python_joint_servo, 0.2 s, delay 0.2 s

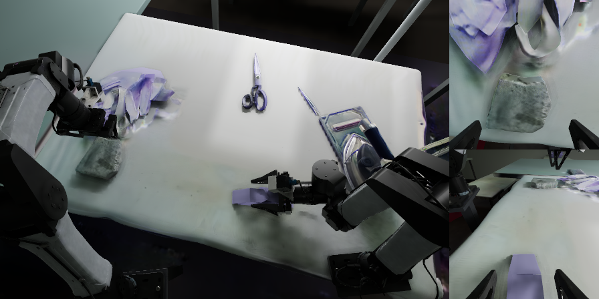R joints 30 110 14 73 -51 -18, 206 -43 49, 12 96 -25, 99 -13 -2, 64. L joints 10 121 105 -74 0 19, 400 379 92, -1 0 -100, -16 -99 0, 94. Camera 68 54 701, 39 -3 -92, -9 -100 0
right.servo_j([0.520, 1.916, 0.244, 1.266, -0.889, -0.310])
right.gripper.move(0.064)
left.servo_j([0.172, 2.118, 1.831, -1.299, 0.003, 0.331])
left.gripper.move(0.094)

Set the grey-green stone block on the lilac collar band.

right.servo_j([0.489, 1.248, 0.300, 0.491, -0.796, -0.270])
